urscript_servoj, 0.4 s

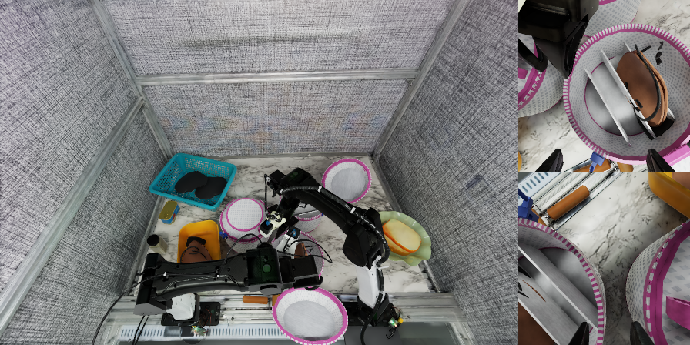R joints 41 118 111 -87 -33 -99, 229 11 163, -40 37 -84, 67 74 0, 28. L joints -84 89 88 -73 -30 -52, 115 -7 224, 51 -19 -84, -45 -89 -8, 61. Camera -104 47 903, 64 2 -77, 0 -100 -2
servoj([0.7120, 2.0599, 1.9314, -1.5151, -0.5825, -1.7325]) # right
rq_move(177) # right
servoj([-1.4693, 1.5580, 1.5332, -1.2716, -0.5158, -0.9083]) # left
rq_move(83) # left

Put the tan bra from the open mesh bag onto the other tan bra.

servoj([0.7346, 2.0545, 1.9295, -1.5478, -0.5590, -1.7800]) # right
rq_move(176) # right
servoj([-1.4822, 1.5874, 1.5721, -1.2973, -0.5038, -0.8863]) # left
rq_move(81) # left
